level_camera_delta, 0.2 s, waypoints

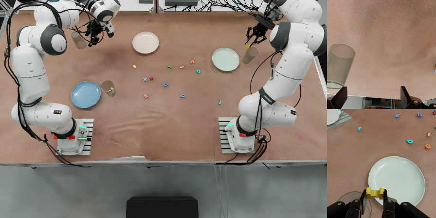R 578 1031 821, -44 77 -46, -73 -1 68, 30. L -504 1049 854, -67 70 -25, 35 0 -94, 89. Camera 1193, 1 94 33, 100 -1 0

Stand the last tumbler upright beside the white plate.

R517507506493495505485 L469514548499510503500
